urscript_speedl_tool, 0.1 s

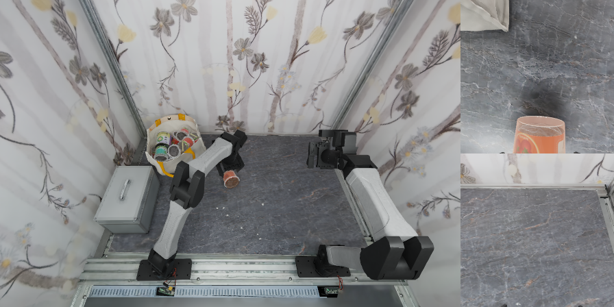R 373 649 495, 1 67 74, 100 -1 0, 74. L 14 800 541, -10 96 27, 92 -2 40, 74. Camera 882, 1 77 64, 100 -2 0

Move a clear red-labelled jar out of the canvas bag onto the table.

speedl(in_tool([0.000, 0.000, 0.000, 0.00, 0.00, 0.00]), a=5) # right
rq_move(0) # right
speedl(in_tool([0.128, -0.055, -0.149, -0.34, 0.22, 0.27]), a=5) # left
rq_move(0) # left
